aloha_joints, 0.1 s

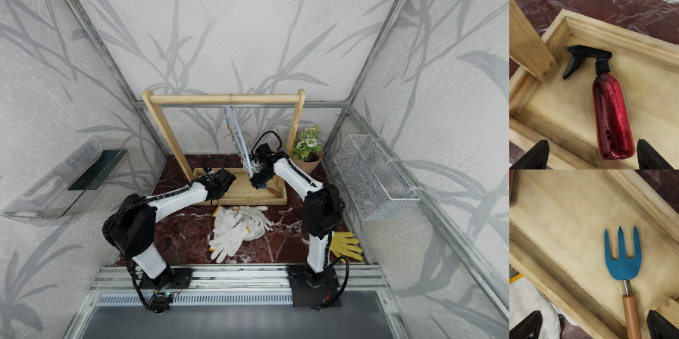R joints 26 113 99 -57 -7 -17, 406 -91 152, 25 25 -94, 69 -72 -1, 88. L joints -36 104 71 -35 -40 -53, 387 155 120, 61 34 -72, 44 -90 -5, 71. Camera -48 -58 798, 63 -1 -77, -1 -100 0
[-0.626, 1.809, 1.245, -0.613, -0.693, -0.922, 0.77, 0.450, 1.972, 1.732, -0.992, -0.115, -0.293, 0.95]

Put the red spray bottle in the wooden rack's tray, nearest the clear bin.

[-0.628, 1.784, 1.229, -0.537, -0.705, -0.867, 0.77, 0.450, 1.972, 1.732, -0.992, -0.115, -0.293, 0.95]
